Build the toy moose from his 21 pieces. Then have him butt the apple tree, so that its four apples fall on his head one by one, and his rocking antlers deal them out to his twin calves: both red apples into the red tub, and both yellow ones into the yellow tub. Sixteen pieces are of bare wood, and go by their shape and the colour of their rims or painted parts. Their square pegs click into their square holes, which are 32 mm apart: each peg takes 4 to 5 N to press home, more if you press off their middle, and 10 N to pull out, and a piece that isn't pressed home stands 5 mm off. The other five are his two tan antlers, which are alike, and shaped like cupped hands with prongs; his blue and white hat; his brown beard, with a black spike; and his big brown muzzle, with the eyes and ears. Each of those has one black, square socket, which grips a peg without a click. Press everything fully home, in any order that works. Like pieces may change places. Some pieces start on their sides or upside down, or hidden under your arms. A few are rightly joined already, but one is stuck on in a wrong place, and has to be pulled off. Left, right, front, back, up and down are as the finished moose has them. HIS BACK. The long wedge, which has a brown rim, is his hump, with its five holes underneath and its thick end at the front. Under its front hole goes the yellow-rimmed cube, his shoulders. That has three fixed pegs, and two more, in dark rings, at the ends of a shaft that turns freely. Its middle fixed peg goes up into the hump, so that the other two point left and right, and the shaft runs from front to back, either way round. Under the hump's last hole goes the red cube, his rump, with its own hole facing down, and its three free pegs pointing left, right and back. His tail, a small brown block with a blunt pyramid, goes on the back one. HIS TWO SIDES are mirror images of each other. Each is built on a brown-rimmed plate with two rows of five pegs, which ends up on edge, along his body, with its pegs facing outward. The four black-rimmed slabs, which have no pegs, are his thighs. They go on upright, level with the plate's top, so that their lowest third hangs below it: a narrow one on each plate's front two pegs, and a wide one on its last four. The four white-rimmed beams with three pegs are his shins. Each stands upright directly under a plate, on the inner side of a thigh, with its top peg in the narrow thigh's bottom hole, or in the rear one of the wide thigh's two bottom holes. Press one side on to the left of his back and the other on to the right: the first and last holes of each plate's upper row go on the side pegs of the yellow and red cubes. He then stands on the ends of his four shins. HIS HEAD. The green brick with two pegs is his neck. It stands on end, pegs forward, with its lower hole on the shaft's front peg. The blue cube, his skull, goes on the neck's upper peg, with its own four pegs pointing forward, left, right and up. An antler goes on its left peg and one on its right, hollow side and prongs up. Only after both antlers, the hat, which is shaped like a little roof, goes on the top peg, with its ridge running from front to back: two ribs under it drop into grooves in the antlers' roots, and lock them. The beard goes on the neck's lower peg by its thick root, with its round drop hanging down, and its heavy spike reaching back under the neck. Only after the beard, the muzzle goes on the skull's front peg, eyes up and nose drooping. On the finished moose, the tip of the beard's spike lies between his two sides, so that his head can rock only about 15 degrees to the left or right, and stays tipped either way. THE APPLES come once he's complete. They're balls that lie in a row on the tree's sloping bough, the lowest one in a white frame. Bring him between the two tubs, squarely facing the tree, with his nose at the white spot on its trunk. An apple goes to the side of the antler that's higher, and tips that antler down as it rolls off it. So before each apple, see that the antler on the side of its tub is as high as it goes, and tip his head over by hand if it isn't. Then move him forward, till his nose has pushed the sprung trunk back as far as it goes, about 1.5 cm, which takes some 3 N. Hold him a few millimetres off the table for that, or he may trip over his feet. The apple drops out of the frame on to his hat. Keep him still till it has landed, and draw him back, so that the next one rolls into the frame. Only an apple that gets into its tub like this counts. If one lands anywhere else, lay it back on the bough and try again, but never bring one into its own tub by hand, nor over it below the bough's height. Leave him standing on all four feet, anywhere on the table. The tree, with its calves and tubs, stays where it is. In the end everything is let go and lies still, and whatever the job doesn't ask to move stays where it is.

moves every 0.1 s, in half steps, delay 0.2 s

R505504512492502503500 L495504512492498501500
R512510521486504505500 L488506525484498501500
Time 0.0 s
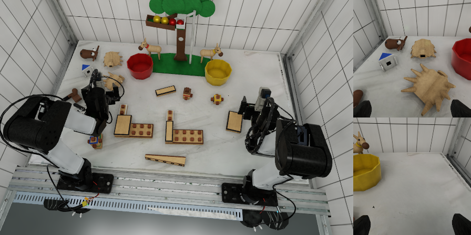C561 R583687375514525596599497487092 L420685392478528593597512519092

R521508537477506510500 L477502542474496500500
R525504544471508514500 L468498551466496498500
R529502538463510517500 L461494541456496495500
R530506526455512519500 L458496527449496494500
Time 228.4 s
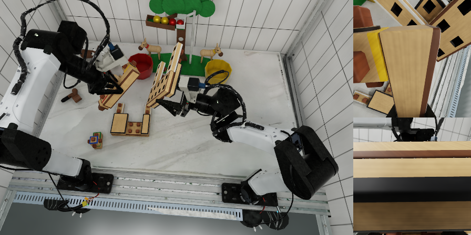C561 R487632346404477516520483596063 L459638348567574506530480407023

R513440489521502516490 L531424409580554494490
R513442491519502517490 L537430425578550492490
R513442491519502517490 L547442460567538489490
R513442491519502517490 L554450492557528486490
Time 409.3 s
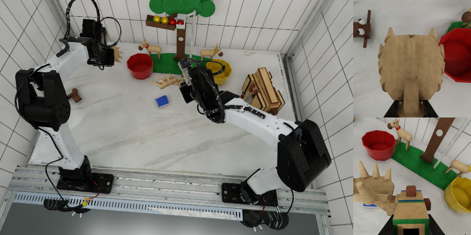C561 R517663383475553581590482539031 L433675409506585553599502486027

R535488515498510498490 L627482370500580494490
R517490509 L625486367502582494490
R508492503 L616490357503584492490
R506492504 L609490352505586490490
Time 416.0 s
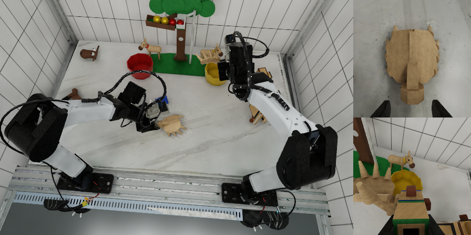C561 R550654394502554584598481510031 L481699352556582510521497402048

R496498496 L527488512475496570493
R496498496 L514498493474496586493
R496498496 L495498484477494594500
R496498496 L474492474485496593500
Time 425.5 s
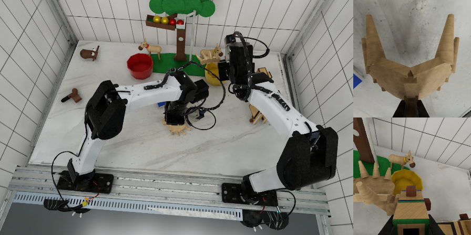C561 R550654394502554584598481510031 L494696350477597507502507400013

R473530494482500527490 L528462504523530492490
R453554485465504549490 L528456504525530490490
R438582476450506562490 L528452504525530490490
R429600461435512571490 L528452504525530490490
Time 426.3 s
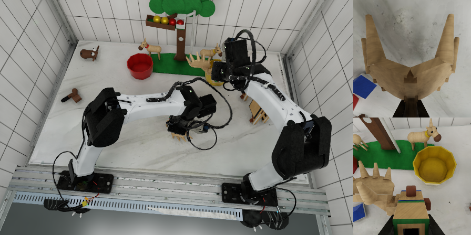C561 R537666389477576561595532496031 L499695346478594528473521406013

R431566413406536565490 L530450500527530490490
R435556408404540559490 L530448500527530490490
R437550406402540555490 L530450500527528490490
R439540404397542550490 L530448500525528488490
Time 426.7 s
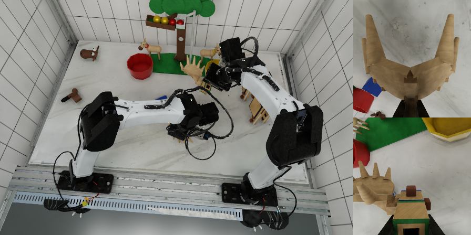C561 R529672381462584539580551468031 L500693344481591537461528412013

R441532402395544546490 L528448500525528488490
R445520404393546540490 L528446498525528488490
R447512402390546536490 L528444496527526490490
R451504409394544530490 L530444496527526488490
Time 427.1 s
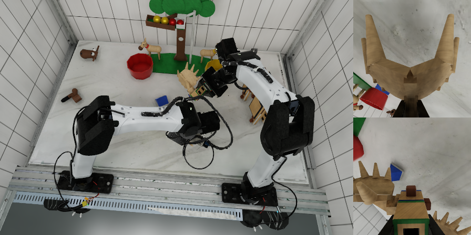C561 R522674372448584513557546432031 L502691341486588546449533421013

R456500415398540526490 L528446494527524488490
R465500426413532518490 L526444496525524488490
R471500436427524513490 L528442496525524488490
R480502447446514508490 L531438492531528490490
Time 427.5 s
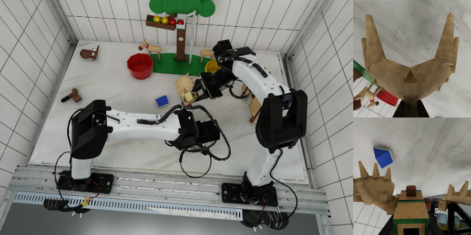C561 R516673365437577493535520409031 L503689338491583555439539431013

R485504457460508505490 L535434487535534489490
R489508463470504504490 L540440501531528490490
R492512467474500502490 L543444519527522488490
R494512468476498502490 L545452537519512485490
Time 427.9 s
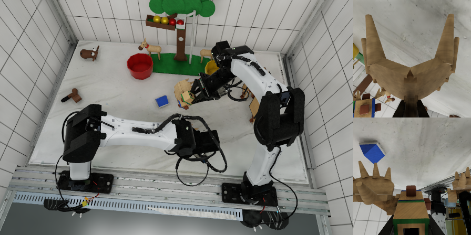C561 R514671363434574488528510404031 L507686335500576565428545448013

R494514468478498502490 L543460543515506485490
R494514468478498502490 L535464536511502485490
R494514468478498502490 L530464528509502487490
R494514470478498502490 L527468518509502487490
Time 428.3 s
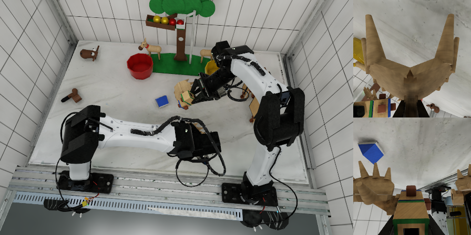C561 R514671363434574488527509404031 L509684338503573568427548452013

R494514468478498502490 L525470514507502487490
R494514468478498502490 L523470514507500487490
R494514468478498502490 L523472514507500487490
R494514468478498502490 L521472514507500487490
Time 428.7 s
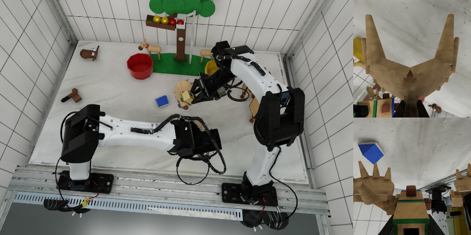C561 R514671363434574488527509404031 L510684338504573568426548453013

R494514470478498502490 L521472514507500487490
R494514472482498501490 L521472513507500487490
R496512478486498501490 L521472513507500489490
R499508484490498501490 L521472513507498489490
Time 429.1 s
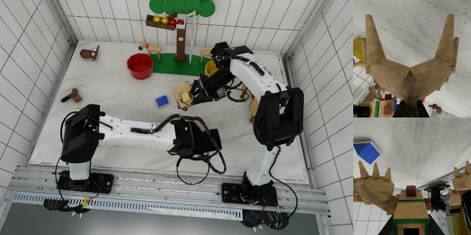C561 R513671361434573484528505404031 L510684338504573568426548453013

R501510484490498501490 L519472515507498489490
R501510484490498501490 L519472513507500489490
R501510486490500501490 L519472513507500489490
R501510486490500501490 L519472513507500489490
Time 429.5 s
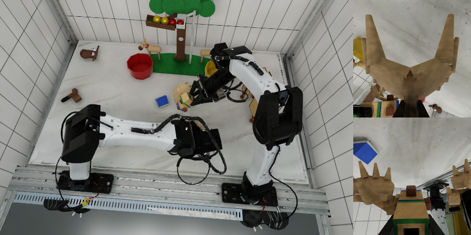C561 R513671361433573484528504404031 L510684338504573568426548453013

R501510486492498499490 L519472513507500489490
R501512486492498499490 L519472513507500489490
R501512486492498499490 L519472513507500487490
R501510486492500499490 L519474511505498490490
R501512486492500499490 L515478509503498490490
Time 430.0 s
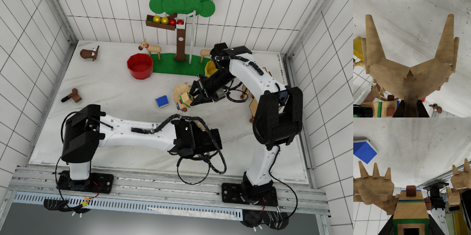C561 R513671361433572484528504404031 L511683339505572569426549454013

R501512486492498499490 L511480507503498492490
R501512486492498499490 L505486508504498494490
R501512486492498499490 L505488508502498494490
R503512486492498499490 L504488506
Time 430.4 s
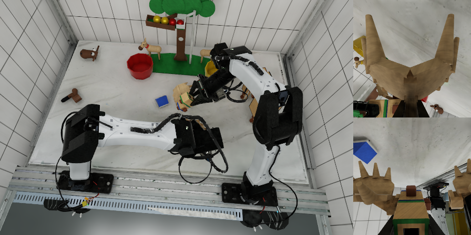C561 R513671361433572484528504404031 L512682340506571570428551454013

R501512486492498499490 L504488506
R501512486492498499490 L504488506
R501512486492498499490 L504488506
R501512488492498499490 L504488506
R501512486492498499490 L506488504
R501510488492498499490 L506488504
R501508488494498500490 L504490502
R501508490494498500490 L504490502
R501508490494498500490 L504490502
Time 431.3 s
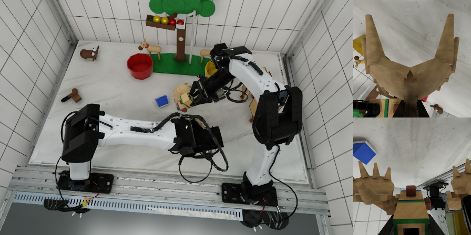C561 R513672360433572483528503404031 L512682340506571570428552454013

R501508490494498500490 L504490500
R501508490494498500490 L504490500
R501508490 L504490500
R501508490 L502490500
R501508492 L502490500
R501506492 L502490500
R502506494 L502490500
R502504496 L502490500
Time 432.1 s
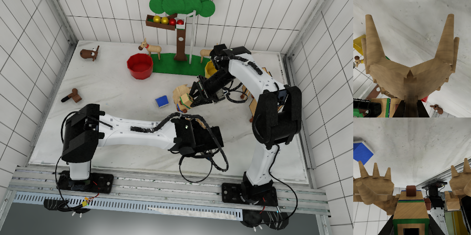C561 R513672360433572481528501404031 L512682340507571570428552454013

R502502496 L502490500
R502502498 L502490500
R502502498 L502492500
R502502498 L502492500
L502492500
L502492500
L502492500
L502494500
L500494500
L500494500
L500494500
L500494500
L500494500
L500494500
L500496500
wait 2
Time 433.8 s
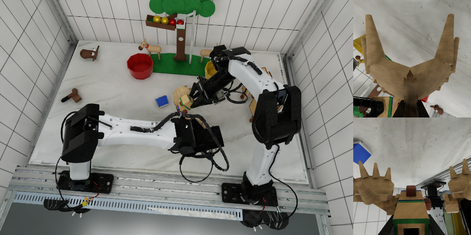C561 R513672359433572480529500404031 L513681340507571570429553454013

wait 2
L503500510
L507500516
L507502518
L509504515
L509510513500500504490
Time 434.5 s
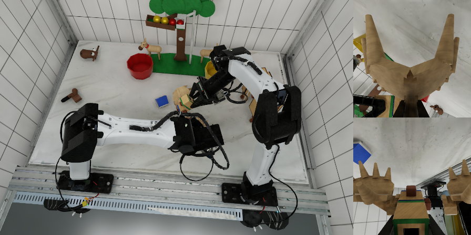C561 R513672359433572480529500404031 L513680342508571570430554453013

L511512513
L511516515
L507526516499500508490
L505534512499500510490
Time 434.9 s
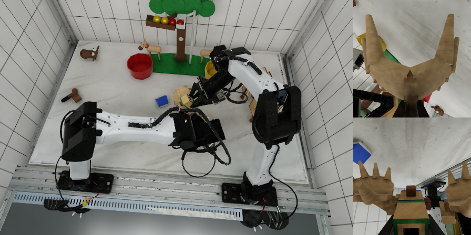C561 R513672359433572480529500404031 L515677344509570571433557453013

L504536506499500510490
L504532502499502510490
L504530502499502510490
L504528502499502508490
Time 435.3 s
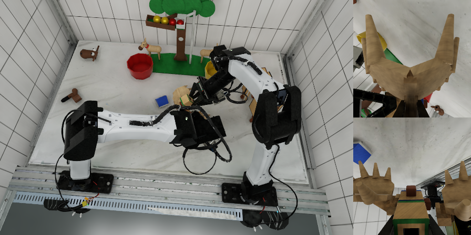C561 R513672359433572480529500404031 L515677345508570571433557453013

L502528502499502508490
L502530500499502510490
L502530500499502510490
L500530502499500510490
L502530500499500510490
L502530500499502510490
L500532500499502510490
L498532500497502510490
L498532500497502510490
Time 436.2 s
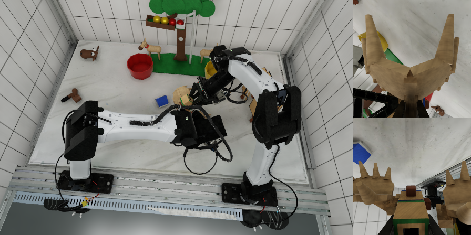C561 R513672359433572480529500404031 L516677346509569571433557453013

L498532500497502510490
L498532500497502510490
L498532500497502510490
L500532498499500510490
L500524498499500508490
L500514498
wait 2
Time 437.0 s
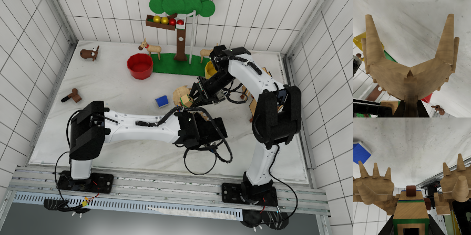C561 R513672359433572480529500404031 L515681346506570571430554453013

hold
L498500502
L497500508
L495500510
L495500512500498500490
R500502498 L497500510
R500502496498500498490 L499500508500498500490
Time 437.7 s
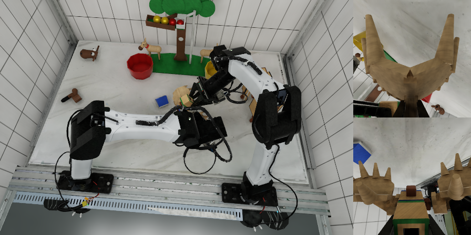C561 R513672359433572480529500404031 L515681347505570571430553452013

L500500506
L500500506
L496498504
R500500500 L494498500
R502500500 L490498501
R504502500500502498490 L486498499
R504502502 L482498497500498502490
R506504502502502496490 L478496498
R508504503 L474496498500498504490
R510506503502502494490 L472496498500498506490
R506502502 L480494497500498502490
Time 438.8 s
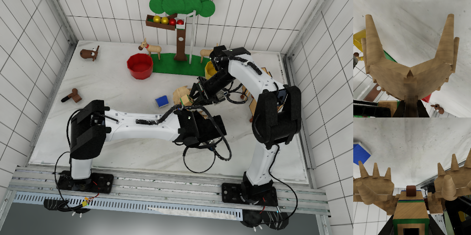C561 R513673359433572480529500404031 L514682347504571571430553452013

R500498500500500498490 L486492497
R498496498500500500490 L492492499500500498490
L492492499
L492492499
L492492499
L492492499
L492492499
L494494498
L494494498
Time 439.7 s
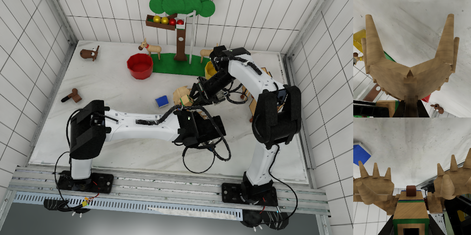C561 R513673359433572480529500404031 L514681347505570571430553452013

L496498498
L496498498
L496498498
L496498498
L496498498
L496498498
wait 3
R508504501502500496490 L486498505502498506490
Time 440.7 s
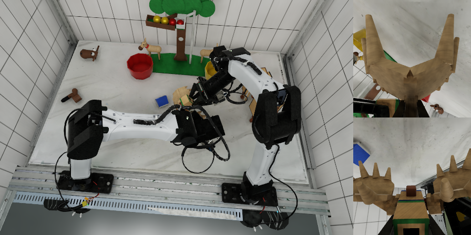C561 R513673359433571480528499404031 L513681347505571571430553452013

R516510501501500492490 L475498508503498510490
R516510497499500490490 L481500511498504504490
R514510495497500492490 L491500515496512498490
R514510495497500492490 L493500515496520498490
R516510495497500492490 L493500517496526500490
R516510495497500490490 L491498515496530502490
